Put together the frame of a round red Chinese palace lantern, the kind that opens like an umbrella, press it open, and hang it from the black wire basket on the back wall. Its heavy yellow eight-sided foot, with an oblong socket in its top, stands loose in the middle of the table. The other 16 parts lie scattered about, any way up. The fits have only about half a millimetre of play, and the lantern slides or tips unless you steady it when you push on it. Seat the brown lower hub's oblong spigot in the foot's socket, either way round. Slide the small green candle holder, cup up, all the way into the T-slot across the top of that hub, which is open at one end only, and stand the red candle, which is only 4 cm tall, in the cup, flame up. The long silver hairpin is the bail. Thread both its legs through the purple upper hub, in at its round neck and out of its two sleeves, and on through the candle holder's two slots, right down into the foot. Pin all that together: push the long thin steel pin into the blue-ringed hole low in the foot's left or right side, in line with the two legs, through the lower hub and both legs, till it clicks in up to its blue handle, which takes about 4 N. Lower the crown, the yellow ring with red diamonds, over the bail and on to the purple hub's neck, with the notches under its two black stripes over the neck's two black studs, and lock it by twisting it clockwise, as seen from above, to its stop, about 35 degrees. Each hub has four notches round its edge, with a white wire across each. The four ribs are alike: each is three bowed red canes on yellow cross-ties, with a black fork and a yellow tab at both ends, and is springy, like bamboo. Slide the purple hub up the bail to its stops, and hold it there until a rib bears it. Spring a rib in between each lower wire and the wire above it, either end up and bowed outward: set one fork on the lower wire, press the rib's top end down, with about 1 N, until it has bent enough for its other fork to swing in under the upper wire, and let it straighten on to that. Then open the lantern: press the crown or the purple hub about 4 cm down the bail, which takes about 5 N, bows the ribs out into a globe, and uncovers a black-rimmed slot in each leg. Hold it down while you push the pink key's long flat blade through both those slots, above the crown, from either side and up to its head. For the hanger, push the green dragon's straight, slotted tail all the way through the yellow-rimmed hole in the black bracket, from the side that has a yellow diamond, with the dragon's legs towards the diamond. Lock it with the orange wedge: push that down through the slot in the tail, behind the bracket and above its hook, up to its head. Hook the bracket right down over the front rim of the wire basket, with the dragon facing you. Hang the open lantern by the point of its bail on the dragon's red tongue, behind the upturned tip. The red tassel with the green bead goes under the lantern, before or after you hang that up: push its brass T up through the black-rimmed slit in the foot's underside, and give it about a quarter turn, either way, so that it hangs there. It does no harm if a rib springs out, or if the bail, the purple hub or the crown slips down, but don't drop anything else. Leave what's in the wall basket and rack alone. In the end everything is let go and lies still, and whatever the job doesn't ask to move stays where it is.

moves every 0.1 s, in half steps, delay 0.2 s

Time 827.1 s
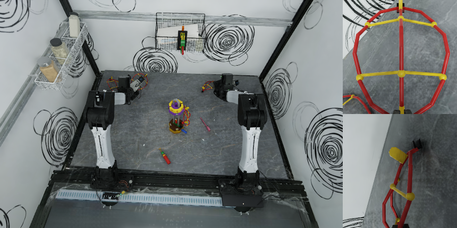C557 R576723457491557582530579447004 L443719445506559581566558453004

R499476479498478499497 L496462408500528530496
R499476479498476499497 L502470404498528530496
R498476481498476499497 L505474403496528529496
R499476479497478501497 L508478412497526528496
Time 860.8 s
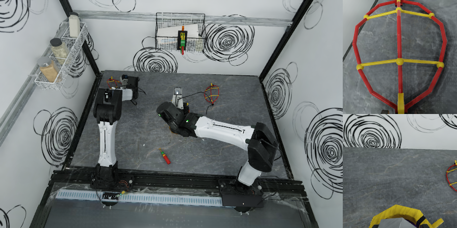C557 R510675387500539592600499500036 L419730444436557551577549541024

R462484499503456506490 L502488519508500497500
R464484495503454506490 L504488513505500498500
R465484493505454507490 L504488513505500498500
R467488490505454507490 L503488513505500498500
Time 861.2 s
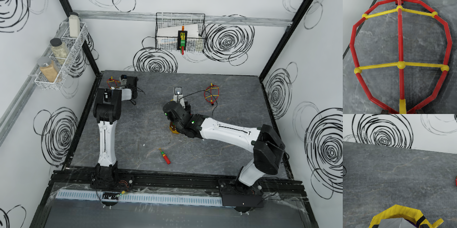C557 R509675387487540591599498515036 L418730445436558551577548542024

R468490488505454507490 L503488513505500498500
R468490488505454507490 L503488511
R467490490505454507490 L503492508
R465490489505454507490 L502496505
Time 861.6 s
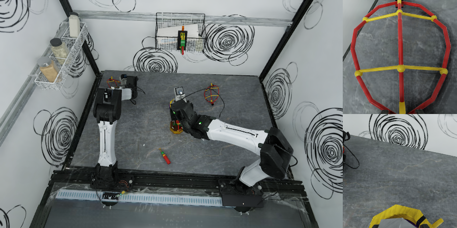C557 R509675387474540588596499529036 L418729446437557552577547542024

R466490487505454507490
R465490484505454507490
R467490481505454507490
R467492481506454505490
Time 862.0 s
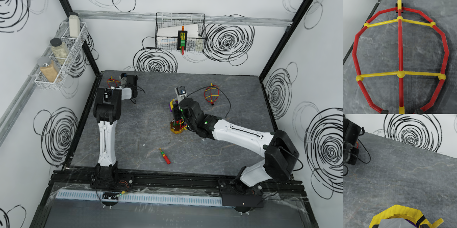C557 R509675387462540583591499542036 L418729446437557553577547543024

R470492480506454505490
R470492480506454505490
R470492480505454507490
R469494477506454505490
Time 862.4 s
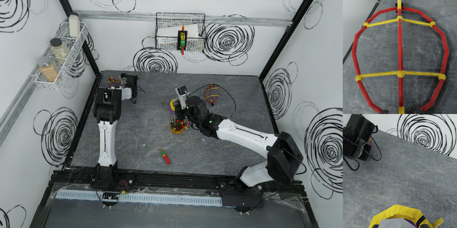C557 R509675387451541577584499554036 L418729446437557553577547543024

R469494477505454507490
R472494476506456505490
R474496475505456507490
R479496480505464507490
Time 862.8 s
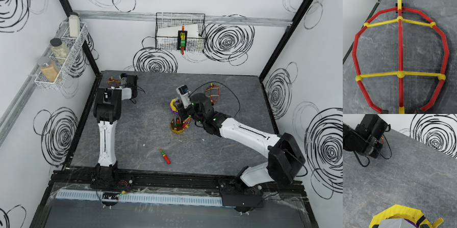C557 R509675387442541570577500564036 L418729446437557553577546543024

R483498485505472507490
R484498487504478505490
R486498488504482505490
R486498488504484505490
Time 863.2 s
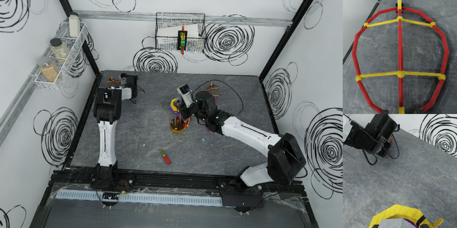C557 R510675387436540566572501569036 L418729446437557553577546543024

R485498490504484505490
R485498490504484505490
R485498490504486505490
R485498490504486505490
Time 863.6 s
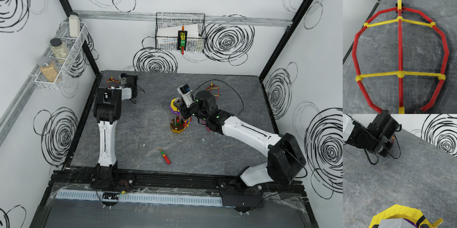C557 R510675387435540565571501570036 L418729446437557553577546543024

R485498490504486505490
R485498490504488505490
R487498491504490505490
R489498494503494504490
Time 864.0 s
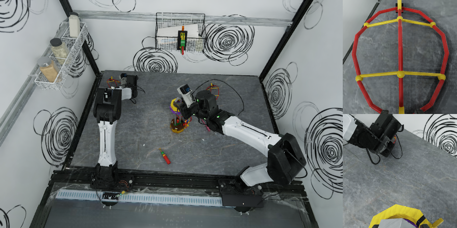C557 R510675387434540563569500572036 L418729446437557553577546543024

R493498496
R494498499
R496498500
hold
